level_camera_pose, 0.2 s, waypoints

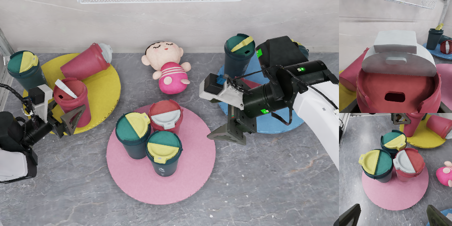R 82 633 362, -74 67 7, 10 1 99, 93. L -281 735 476, 65 6 76, 76 -4 -65, 78. Camera 866, -2 86 51, 100 2 0
R520658340426567507510501599093 L430684369565506576576496435078

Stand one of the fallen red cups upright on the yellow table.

L430681369566502575575500434054
